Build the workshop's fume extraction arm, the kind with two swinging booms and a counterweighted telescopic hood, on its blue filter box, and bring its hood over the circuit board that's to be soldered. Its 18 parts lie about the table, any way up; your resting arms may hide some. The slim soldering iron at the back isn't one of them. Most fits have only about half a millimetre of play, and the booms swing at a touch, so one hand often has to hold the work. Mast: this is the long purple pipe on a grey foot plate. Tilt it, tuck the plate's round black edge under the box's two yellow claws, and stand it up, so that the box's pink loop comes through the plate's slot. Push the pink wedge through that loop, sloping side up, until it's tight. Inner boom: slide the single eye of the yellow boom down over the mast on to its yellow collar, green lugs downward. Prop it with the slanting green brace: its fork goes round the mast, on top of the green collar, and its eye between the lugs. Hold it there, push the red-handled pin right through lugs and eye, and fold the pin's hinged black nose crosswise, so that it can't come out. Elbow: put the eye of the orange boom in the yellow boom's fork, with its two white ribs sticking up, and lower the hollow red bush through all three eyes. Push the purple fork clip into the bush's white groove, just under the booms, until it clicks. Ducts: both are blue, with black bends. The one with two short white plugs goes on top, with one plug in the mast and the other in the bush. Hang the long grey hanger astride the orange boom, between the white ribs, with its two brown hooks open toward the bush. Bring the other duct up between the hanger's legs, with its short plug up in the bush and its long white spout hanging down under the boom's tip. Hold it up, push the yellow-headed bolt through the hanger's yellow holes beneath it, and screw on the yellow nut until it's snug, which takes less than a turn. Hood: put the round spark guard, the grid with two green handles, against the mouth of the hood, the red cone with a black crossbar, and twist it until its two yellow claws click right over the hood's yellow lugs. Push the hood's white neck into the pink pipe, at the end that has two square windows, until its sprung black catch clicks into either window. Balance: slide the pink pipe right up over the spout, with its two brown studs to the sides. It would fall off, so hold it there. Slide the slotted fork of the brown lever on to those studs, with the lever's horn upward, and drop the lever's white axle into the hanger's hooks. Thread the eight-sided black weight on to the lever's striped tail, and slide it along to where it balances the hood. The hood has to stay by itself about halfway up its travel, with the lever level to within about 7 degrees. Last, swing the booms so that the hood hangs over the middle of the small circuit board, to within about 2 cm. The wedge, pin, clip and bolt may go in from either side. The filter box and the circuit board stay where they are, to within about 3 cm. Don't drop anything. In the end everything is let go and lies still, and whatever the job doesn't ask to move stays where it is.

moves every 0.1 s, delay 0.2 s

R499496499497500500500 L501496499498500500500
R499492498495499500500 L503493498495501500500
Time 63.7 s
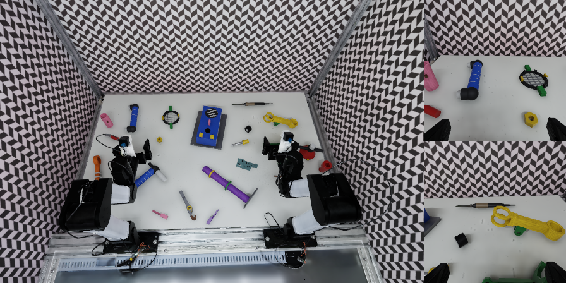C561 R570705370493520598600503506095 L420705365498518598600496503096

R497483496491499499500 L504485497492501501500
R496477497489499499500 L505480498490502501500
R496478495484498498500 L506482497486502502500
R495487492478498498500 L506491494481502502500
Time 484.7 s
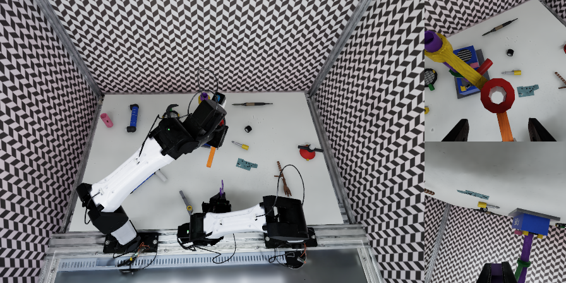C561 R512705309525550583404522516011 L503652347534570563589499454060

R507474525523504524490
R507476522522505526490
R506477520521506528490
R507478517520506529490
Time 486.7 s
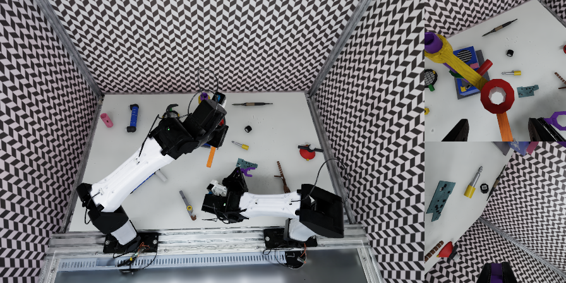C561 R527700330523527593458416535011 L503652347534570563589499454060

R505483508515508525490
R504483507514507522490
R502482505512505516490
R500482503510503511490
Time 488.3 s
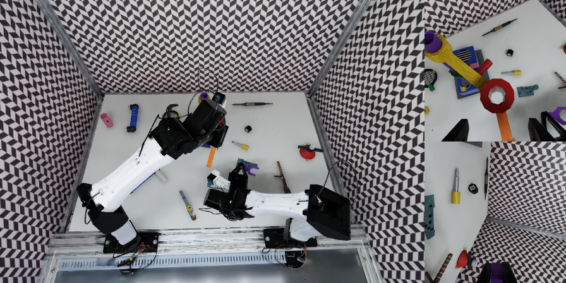C561 R530696333525521595488404524011 L503652347534570563589499454060

R500502500
R500502500
R499502500
R499502500
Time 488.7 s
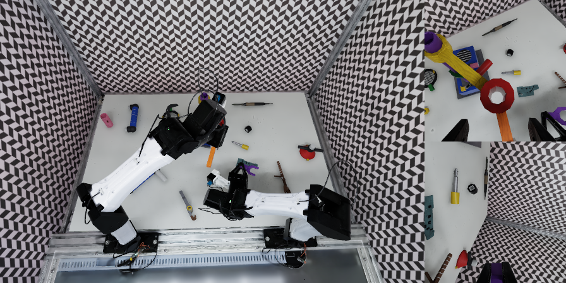C561 R529695333525521595489404524011 L503652347534570563589499454060

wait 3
R502501502502502508490
R504502504504504515490
R506502506506506523490
R508503507507507527490
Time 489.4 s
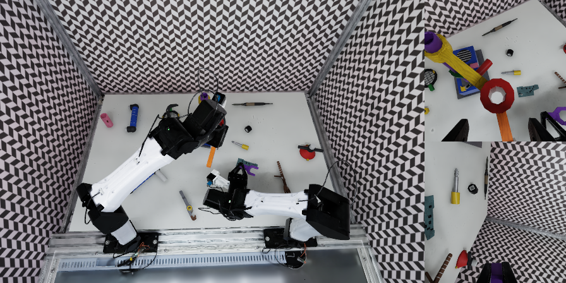C561 R529695333525521595488404524011 L503652347534570563589499454060

R508504506508507529490
R506503506508507531490
R505503506508506532490
R505503506508506532490
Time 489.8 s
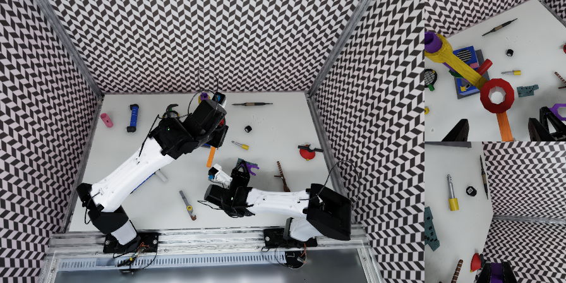C561 R531696335528521594512402518011 L503652347534570563589499454060

R505503506508506533490
R503502507509506533490
R503503507509506533490
R503503507509506533490
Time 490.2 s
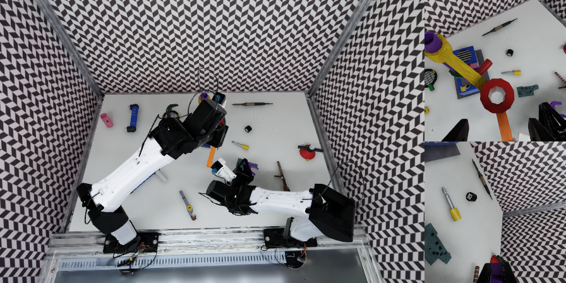C561 R533696337529521593535407511011 L503652347534570563589499454060

R502502507509505533490
R501501507509505534490
R500500507509505534490
R500499507509505534490
